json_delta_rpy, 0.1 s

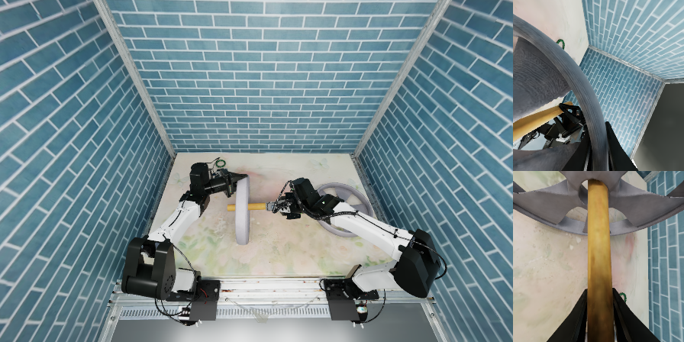R 285 -36 167, 42 50 -75, 86 5 51, 29. L 354 110 269, 41 -90 -15, 44 6 89, 16. Camera -109 75 879, 63 -2 -77, -1 -100 1

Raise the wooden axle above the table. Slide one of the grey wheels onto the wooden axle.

{"right": {"position": {"x": -0.4, "y": 0.1, "z": -1.1}, "grip": 0.00}, "left": {"position": {"x": 0.0, "y": 0.1, "z": -0.3}, "grip": 0.00}}
